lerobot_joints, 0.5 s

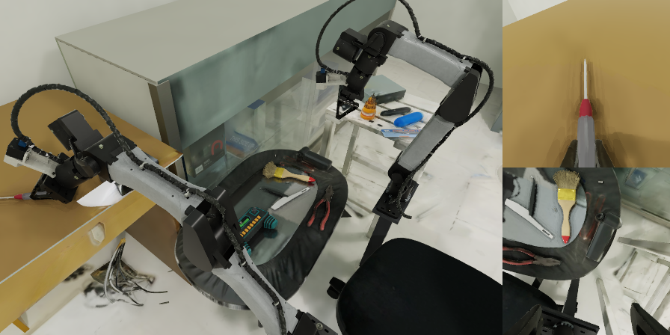R joints 2 77 91 -89 -6 -21, 247 -284 271, 26 12 -96, 40 -92 0, 72. L joints 7 134 144 -45 -32 -20, 599 468 296, 63 60 -48, 68 -73 -1, 15. Camera -56 551 795, 46 -58 -67, -79 -61 0
{"right_j1.pos": 1.6, "right_j2.pos": 77.0, "right_j3.pos": 91.5, "right_j4.pos": -89.0, "right_j5.pos": -6.3, "right_j6.pos": -20.9, "right_grip.pos": 77, "left_j1.pos": 6.5, "left_j2.pos": 134.1, "left_j3.pos": 144.4, "left_j4.pos": -45.0, "left_j5.pos": -31.5, "left_j6.pos": -19.6, "left_grip.pos": 16}

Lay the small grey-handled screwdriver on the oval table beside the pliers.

{"right_j1.pos": 1.6, "right_j2.pos": 77.0, "right_j3.pos": 91.5, "right_j4.pos": -89.0, "right_j5.pos": -6.3, "right_j6.pos": -20.9, "right_grip.pos": 77, "left_j1.pos": 5.4, "left_j2.pos": 114.6, "left_j3.pos": 130.1, "left_j4.pos": -44.2, "left_j5.pos": -26.9, "left_j6.pos": -13.9, "left_grip.pos": 0}
